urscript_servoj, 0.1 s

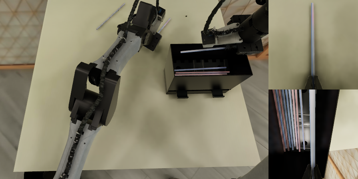R joints -5 112 112 -78 -3 -96, 415 -259 194, 21 3 -98, 98 3 21, 5. L joints -25 156 134 -29 9 10, 589 -70 14, 50 -40 -77, -62 -79 1, 5. Camera 101 44 654, 38 -4 -92, -5 -100 2
servoj([-0.0904, 1.9627, 1.9568, -1.3578, -0.0488, -1.6831]) # right
rq_move(240) # right
servoj([-0.4297, 2.7149, 2.3347, -0.5110, 0.1562, 0.1782]) # left
rq_move(241) # left

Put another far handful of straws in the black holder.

servoj([-0.0881, 1.9300, 1.7208, -1.1266, -0.0492, -1.6795]) # right
rq_move(245) # right
rq_move(250) # left
